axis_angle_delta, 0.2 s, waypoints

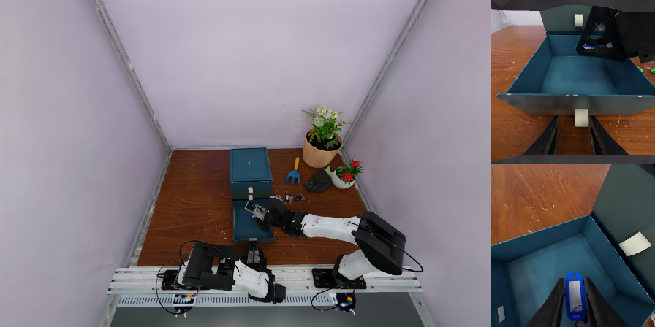R 236 30 81, 42 65 -64, 89 -43 14, 25. L 112 42 33, 90 5 -43, 6 -100 0, 44. Camera -115 65 867, 65 0 -76, 0 -100 -1

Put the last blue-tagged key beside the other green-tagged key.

right position: -0.6 -6.7 3.0; rotation: 0.07 -0.59 -0.81 10.6; gripper: 2.1
left position: 0.0 0.0 -0.1; rotation: 0.95 0.21 0.22 0.6; gripper: 4.4
